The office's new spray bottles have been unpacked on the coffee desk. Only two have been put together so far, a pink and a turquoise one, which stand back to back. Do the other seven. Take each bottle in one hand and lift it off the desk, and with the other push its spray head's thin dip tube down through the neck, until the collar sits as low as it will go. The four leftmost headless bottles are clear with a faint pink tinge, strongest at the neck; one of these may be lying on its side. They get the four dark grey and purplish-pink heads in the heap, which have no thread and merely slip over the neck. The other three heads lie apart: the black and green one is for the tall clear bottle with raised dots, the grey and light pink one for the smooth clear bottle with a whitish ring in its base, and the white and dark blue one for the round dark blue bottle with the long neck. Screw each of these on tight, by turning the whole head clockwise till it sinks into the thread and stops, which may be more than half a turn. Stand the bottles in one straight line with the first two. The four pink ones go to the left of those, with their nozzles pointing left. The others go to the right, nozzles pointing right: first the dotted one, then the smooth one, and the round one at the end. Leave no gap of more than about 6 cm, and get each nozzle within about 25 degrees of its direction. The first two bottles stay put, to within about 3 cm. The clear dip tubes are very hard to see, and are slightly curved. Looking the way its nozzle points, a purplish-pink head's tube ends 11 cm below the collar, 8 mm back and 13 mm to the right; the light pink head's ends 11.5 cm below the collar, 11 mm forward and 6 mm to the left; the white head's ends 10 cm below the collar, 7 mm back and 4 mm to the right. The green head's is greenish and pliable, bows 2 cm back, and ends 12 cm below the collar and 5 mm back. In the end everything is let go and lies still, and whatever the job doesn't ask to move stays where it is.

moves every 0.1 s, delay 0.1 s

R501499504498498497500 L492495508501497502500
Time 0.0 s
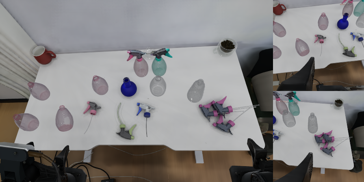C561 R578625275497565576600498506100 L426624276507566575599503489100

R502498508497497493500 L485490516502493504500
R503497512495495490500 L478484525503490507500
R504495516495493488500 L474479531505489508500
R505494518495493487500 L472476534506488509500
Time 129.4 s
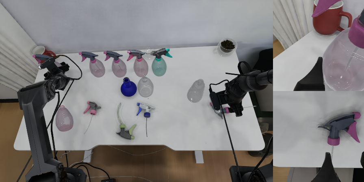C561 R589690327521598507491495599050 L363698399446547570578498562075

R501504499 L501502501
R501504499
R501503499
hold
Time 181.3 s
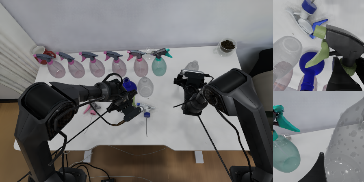C561 R547680367511535593598510485067 L472684332496598520419509442028

R480488508502483503490 L521479512495477488490
R480488506502482503490 L522480511494478487490
R480489503501482503490 L524480511493479486490
R480490501501482503490 L525481511492479486490
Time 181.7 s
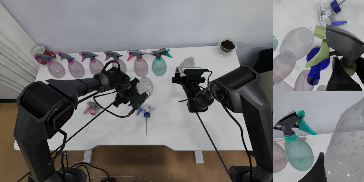C561 R542677371492532594599514504067 L479678337506598516436516425028

R480490499501483503490 L528480511491479485490
R480491496500483502490 L529479511491480484490
R481492494500483502490 L531478511490481483490
R482492493499483502490 L531476511490482482490
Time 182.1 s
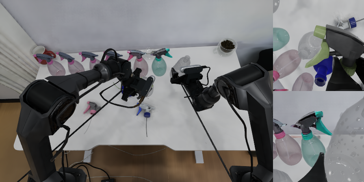C561 R536676371473531591596517522067 L488671342519598511457518411028

R483493491499483502490 L532474511490483482490
R484494489499483502490 L533471512490483481490
R489495491499488501490 L523480507492489487490
R490495490499488501490 L523478506492490486490
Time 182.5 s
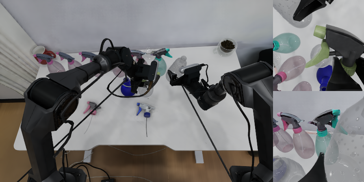C561 R531675368456531584590520539067 L498664347536593507478516404028

R489495488499487501490 L525475508491490485490
R492495490499489500490 L521479506492491487490
R491496488499489500490 L522475507492491486490
R491496487498488500490 L524471508491491484490
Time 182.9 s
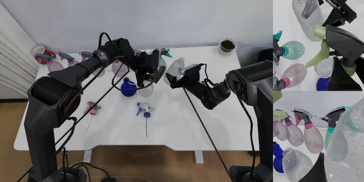C561 R528675365445532578584522550067 L505658351548588505489511401028

R493497489498490500490 L521475506492493486490
R494498486498489500490 L522471507492493485490
R493498484498488500490 L524468508491493483490
R495498486498490500490 L520472506492494486490
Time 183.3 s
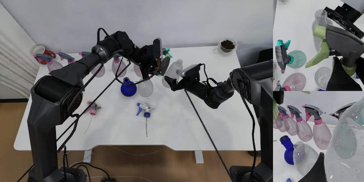C561 R526675362436533570577525559067 L512650354560580503499505400028

R494498484498489499490 L520468506492495484490
R495498482498487499490 L521464506491495482490
R496498485498489499490 L518469504492496485490
R497500483497489499490 L518465504491497483490
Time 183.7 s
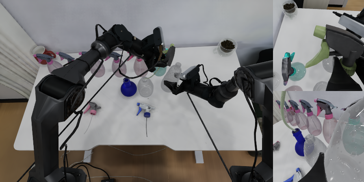C561 R524675356428534560569526568067 L518641358573569502506497400028

R496500481497488499490 L519462505491497481490
R497499484498490499490 L515467503492498484490
R498500484498490498490 L514467502492499485490
R499500485498491498490 L513469501492500485490
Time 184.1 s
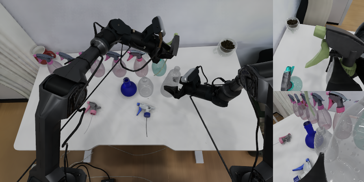C561 R523676351421536549560530574067 L523632360583556501509488401028

R499500485498491498490 L512470500493500486490
R499499488498493498490 L509475499494500488490
R499499490499493498490 L509478498494501489490
R498499491499494498490 L509481497495501489490
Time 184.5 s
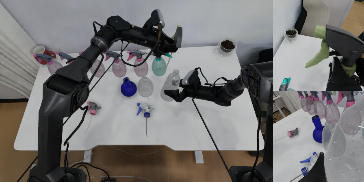C561 R522677346417538541553532579067 L527625362590544499508481402028

R498499492499494498490 L509483496495502490490
R498499494499495498490 L508484496495502491490
R499499495500495498490 L508485496496502491490
R499498497501496499490 L506486496497502492490
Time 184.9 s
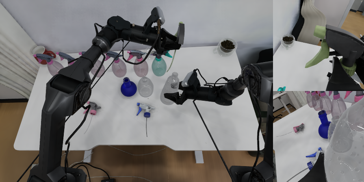C561 R521678343415540534548534581067 L529622362593536497506476403028

R498497498501497499490 L506489495497502493490
R497498499500498499490 L507492494497502494490
R497498500 L506493494498502496490
R498497501 L504494495499502497490
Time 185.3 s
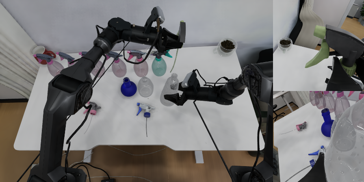C561 R521678341414540531545535582067 L531621362595531496505472404028

R498498501 L502494496
R498498501 L502493496
R498498501 L502492495
R498497501 L502492495
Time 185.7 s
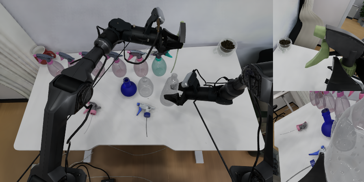C561 R521678341414540531545535582067 L531622362595530495505471404028

R499497502 L501493496
R499498501 L501494497
L501495498
L501496499
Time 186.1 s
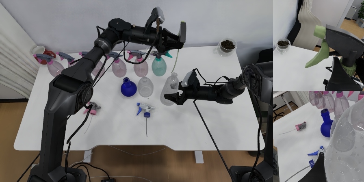C561 R521678342414541531546534582067 L531621361596529494503470405028

L501497499
L501498499
L501498499
hold
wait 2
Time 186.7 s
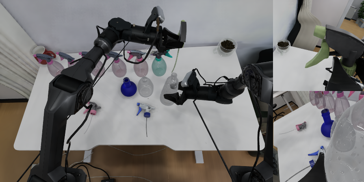C561 R521677342414541531545534582067 L531620361596528494503471404028

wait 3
L500501503498499499490
L501501506495499498490
L501502506494499498490
L500506505494499498490
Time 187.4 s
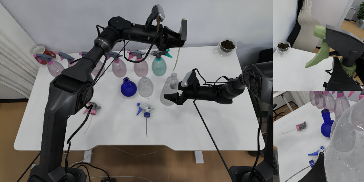C561 R521677342414541531545534583067 L532618362596527494502470405028

L499510504495499499490
L498512503497499500490
L497513502497499501490
L497515502
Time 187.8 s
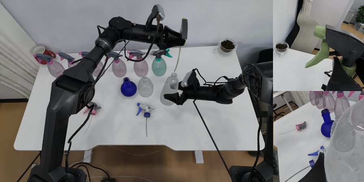C561 R521677342414541531545534583067 L532618362597525493502467406028

L497515501
L496514501
L496513502
L496512503
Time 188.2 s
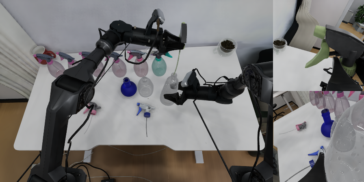C561 R521677342414541531545534583067 L532622361596526492502465406028

L496512504
L496512505
L496513506
L496511506
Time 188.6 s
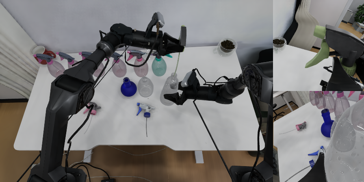C561 R521677342414541531545534583067 L532624360596525492501465406028

L496511507
L496512507
L496512506
L497512506
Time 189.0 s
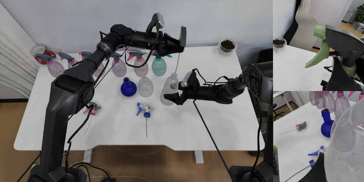C561 R521677342414541531545534583067 L532625360596525492501466406028

L497512506
L497511506
L497511506
L496511506
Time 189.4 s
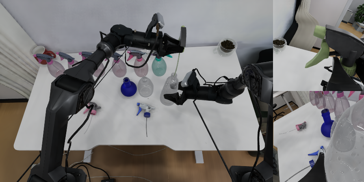C561 R521677342414541531545534583067 L532625360596525492501466406028

L497510505
L498507503
L499503502
hold
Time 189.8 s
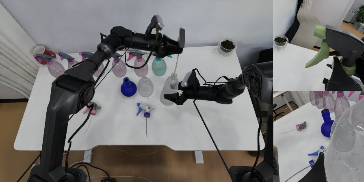C561 R521677342414541531545534583067 L531628361596526493503465406028

hold
hold
R500498501 L499504499
R500497501 L498509499
R501495502 L497518499500499499490
